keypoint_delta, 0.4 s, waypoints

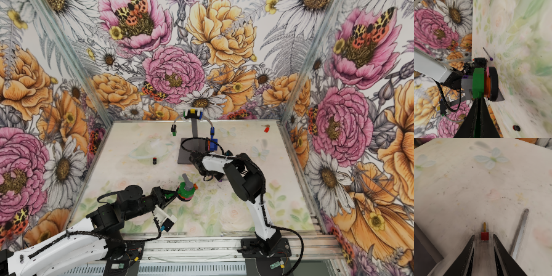R 93 858 504, 58 69 42, 59 0 -81, 31. L -132 702 295, 77 41 49, -38 91 -17, 7. Camera 887, 0 77 64, 100 0 0

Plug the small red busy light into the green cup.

R504511501499505492494504499 L500500500503493501497506499
